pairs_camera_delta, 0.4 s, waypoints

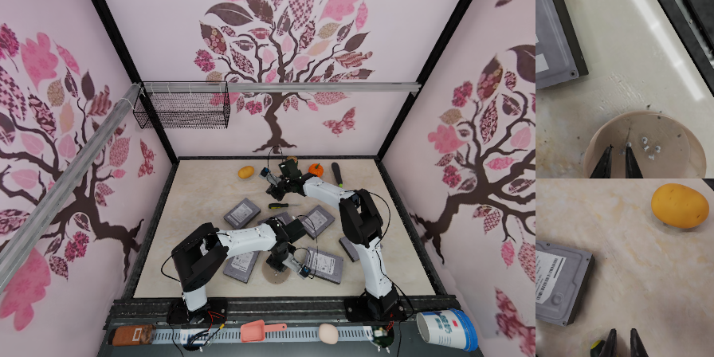R 5 57 985, -61 21 77, 47 -69 55, 12. L 64 330 819, 20 71 68, -59 64 -49, 13. Camera 880, 0 -64 -77

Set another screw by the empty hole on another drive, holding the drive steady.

R: position x=+0 y=+0 z=+0 rotation rx=+0.0 ry=+0.3 rz=+0.2 | L: position x=-12 y=+18 z=+16 rotation rx=-0.7 ry=-2.7 rz=+2.2 grip=-1
